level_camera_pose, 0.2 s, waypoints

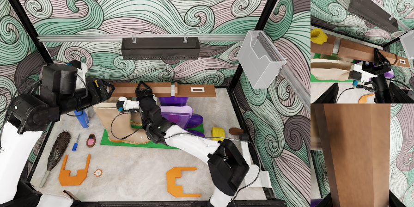R -66 554 546, -20 -1 98, 2 -100 -1, 64. L -186 443 425, 39 53 75, 85 -53 -6, 78. Camera 888, -1 77 64, 100 1 0
R484638387480499598502400499064 L454611356539553575585447494078

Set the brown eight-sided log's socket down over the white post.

R484638387480502598507400503053
